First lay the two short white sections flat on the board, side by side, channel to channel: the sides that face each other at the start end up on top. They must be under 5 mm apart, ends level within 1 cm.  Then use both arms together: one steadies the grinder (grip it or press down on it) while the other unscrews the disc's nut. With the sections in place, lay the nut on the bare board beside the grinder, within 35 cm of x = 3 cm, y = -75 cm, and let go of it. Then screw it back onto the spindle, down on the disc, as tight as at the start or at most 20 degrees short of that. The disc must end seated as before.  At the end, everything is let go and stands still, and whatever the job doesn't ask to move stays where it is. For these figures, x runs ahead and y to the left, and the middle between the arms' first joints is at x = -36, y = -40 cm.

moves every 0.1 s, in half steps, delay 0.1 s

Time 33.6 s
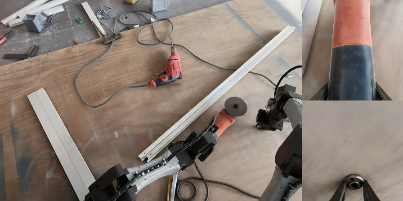C561 R618717335500600499591500459027 L552709316549572549571500429062

R498412498
R490384501502494498500
R480366499502488498500
R454362506502470498500
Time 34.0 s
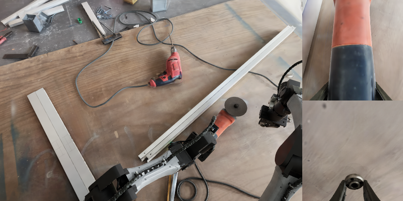C561 R618707337500600499592500460027 L552709316549572549571500429062

R431360512502454496500
R407382519500426494500
R393404522500406494500
R391440520498386494500
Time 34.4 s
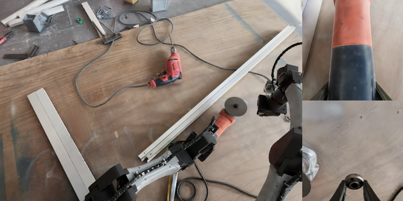C561 R606692343502600502599498488027 L552709316549572549571500429062

R397468523496376492500
R411488521496378492500
R423496526498384492500
R445498519498408494500
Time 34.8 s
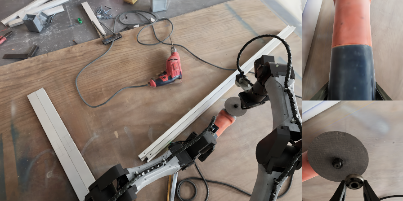C561 R590690348504600503589495545027 L552709316549572549571500429062

R463494514500432494500
R484490505500458496500
R494486502502476498500
R498486500502486498500
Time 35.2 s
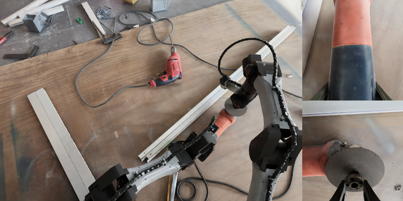C561 R586691349506600503575493566027 L552709316549572549571500429062

R498486500502490500500
R498488500502492500500
R498486500502494500500
R496488498
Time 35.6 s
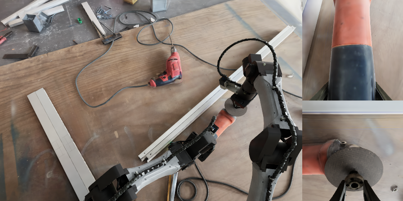C561 R587690349506600504572493569027 L552709316549572549571500429062

R496490498
R498492498
R496492498
R498492498
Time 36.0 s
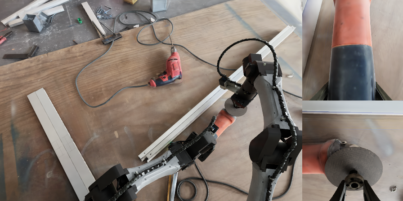C561 R587690349506600504572493569027 L552709316549572549571500429062

R498492498
R498492500
R498492500
R498492500
R498492500
R500492500
R500492500
R500492500
R500494500
R500494500
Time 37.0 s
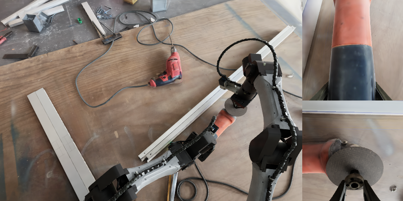C561 R586690349506600504572493569027 L552709316549572549571500429062

hold
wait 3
R500510502
R502516502
R502522502
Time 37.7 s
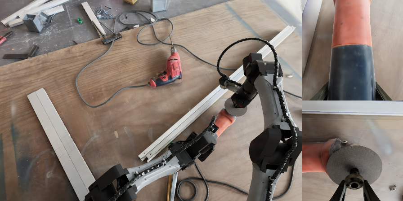C561 R586689349506600504572493569027 L552709316549572549571500429062

R502526502
R502522504
R502518506
R502512504
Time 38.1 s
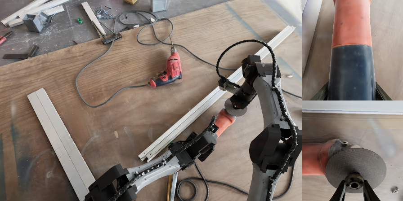C561 R586692349506600504572493569027 L552709316549572549571500429062

R502512502
R502512502
R502512500
R502512498
R502512498
R502512498
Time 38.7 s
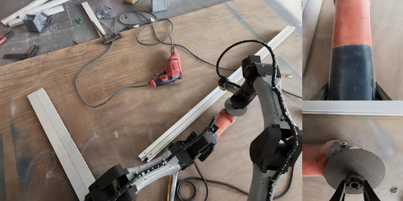C561 R586692349506600505572492569027 L552709316549572549571500429062

R502510500
R500510500
R498508500
R498506500
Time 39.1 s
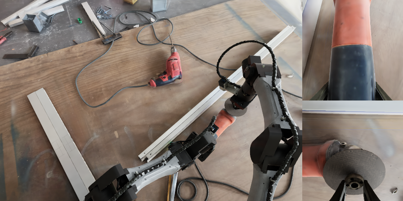C561 R587692349506600505572492569027 L552709316549572549571500429062

R498508500
R498506500
R498508500
R498506500
R498506500
R498506500
R498506500
R498506500
R498508500500522502500
R498510502500544504500
R498510500502580506500
R498510500504608508500
R498506502508630508500
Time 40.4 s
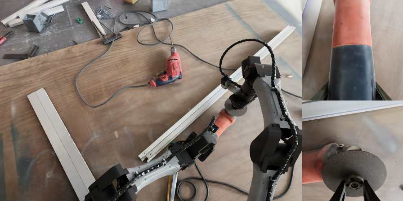C561 R586693349506600504588493546027 L552709316549572549571500429062

R498506502508642508500
R498504502508648508500
R498500502508652508500
R498498502508648506500
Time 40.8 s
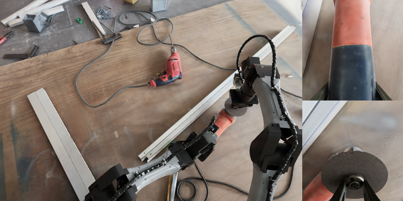C561 R586694350504600503598497481027 L552709316549572549571500429062

R500498502506646506500
R500498502506630504500
R500496504506618504500
R502496504504594500500
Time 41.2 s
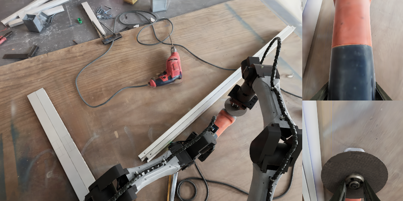C561 R585694351503600504567501426027 L552709316549572549571500429062

R502496504504574500500
R504496502502548498500
R504496502502528498500
R504496502502516496500
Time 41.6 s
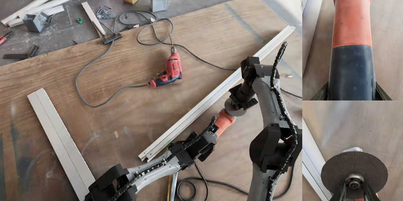C561 R585694351503600504546502411027 L552709316549572549571500429062

R504496502500514496500
R504496502500514496500
R504496502502514496500
R504496502502514496500
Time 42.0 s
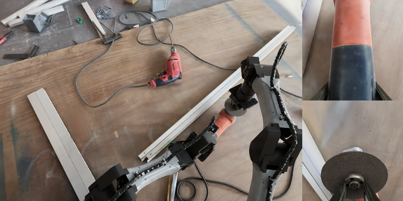C561 R585694351503600504546502411027 L552709316549572549571500429062

R502496502502512498500
R502498502502510498500
R502498502502506500500
hold
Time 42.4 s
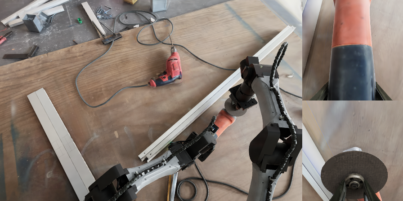C561 R585694351504600504541502409028 L552709316549572549571500429062

hold
hold
hold
hold
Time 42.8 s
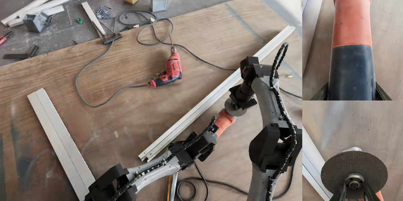C561 R585694351504600504539502408027 L552709316549572549571500429062

R502498500500498500527 L500500500500500500532
R502498500500500500527 L500500500500500500532
R502484500500498500517 L496492496500500500520
R502470500 L492486492
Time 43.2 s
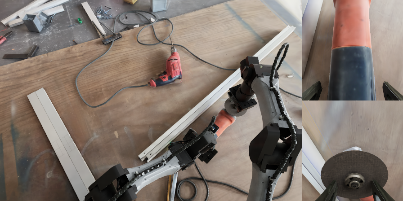C561 R585694351503600504537503407053 L552708316550572549570500429092

R501440484 L485460485
R498422462498494498500 L475434477
R496420432492494500500 L468402468
R496402418496494498500 L466372464
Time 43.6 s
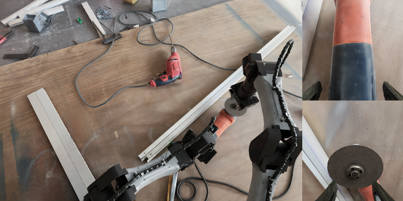C561 R585688349503600504537502407054 L550706315549573548571500429092

R496408426500494498500 L470372464
R497428440500494498500 L468396464
R500462464 L470438468496498506500
R499488476496494498500 L471470470495498510500
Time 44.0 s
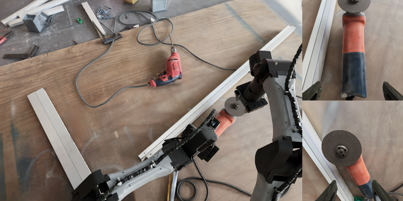C561 R584675342503600506537504407054 L548687314552569550570499429092

R501494482496494498500 L477486475495498510500
R501490486498494498500 L485482477498500506500
R503484490502494498500 L489476479
R501482490502494498500 L493474482
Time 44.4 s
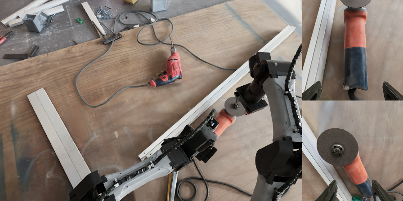C561 R584677340503600504537502407054 L546689313549572549571500429092

R502484492 L493472482
R502486494 L493472482
R502492496 L495474484
L495482490
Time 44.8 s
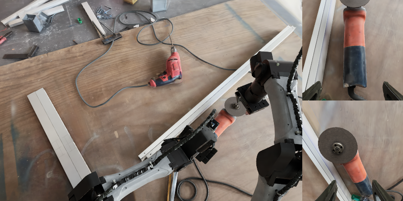C561 R584675340503600505539504408054 L546686311549572549570500429092

L494498496
L494512500
L496516500
L498510502
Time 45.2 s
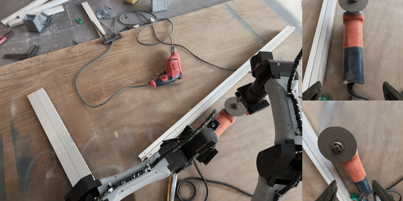C561 R584675339503600505540503408054 L545684310549572549570501429092

L500508502
L500506502
L502506502
L502506502
L500506502
L500506502
L502506500
L502506500
L502506500
L500506502
L502506500
L502506500
L502506500
L500506502
L500504502
hold
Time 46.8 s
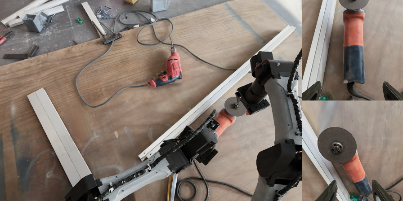C561 R584675339504600505540503408054 L545685310549572549570501429092

done
